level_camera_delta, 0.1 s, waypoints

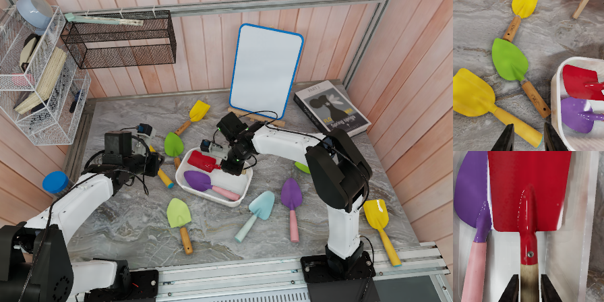R -19 782 447, -35 93 13, 29 -2 96, 18. L -237 716 445, 31 71 63, 94 -15 -30, 28. Camera 846, -2 84 55, 100 2 0

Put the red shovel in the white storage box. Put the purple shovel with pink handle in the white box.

R500520493495496497519 L501499507505501499499
